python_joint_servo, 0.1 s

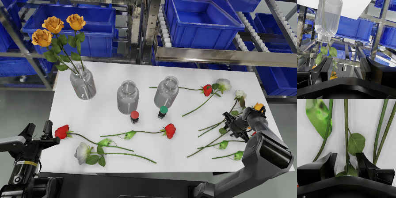R joints -29 113 -65 -7 43 31, 309 -491 31, 6 -12 -99, 83 56 -2, 31. L joints 4 11 -9 6 17 -19, 189 325 211, 96 13 -24, -18 96 -22, 48. Camera -2 15 845, 48 -9 -88, 5 -99 13
right.servo_j([-0.508, 1.971, -1.134, -0.115, 0.750, 0.545])
right.gripper.move(0.031)
left.servo_j([0.063, 0.198, -0.152, 0.113, 0.303, -0.340])
left.gripper.move(0.048)

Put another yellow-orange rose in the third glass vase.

right.servo_j([-0.511, 1.990, -1.125, -0.121, 0.705, 0.557])
right.gripper.move(0.030)
